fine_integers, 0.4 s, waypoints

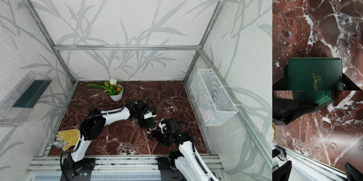R 130 -188 87, 18 56 -81, -15 -80 -58, 95. L 277 -152 46, 2 -56 -83, -98 -16 8, 85. Camera -115 -59 905, 63 -1 -77, -1 -100 0
12981,-18833,8695,-25098,2578,-1660,9457,27686,-15164,4603,20330,-16923,5462,8492

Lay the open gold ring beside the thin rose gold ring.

12981,-18833,8695,-25098,2578,-1660,9497,28206,-14413,3428,21076,-17820,5416,8196
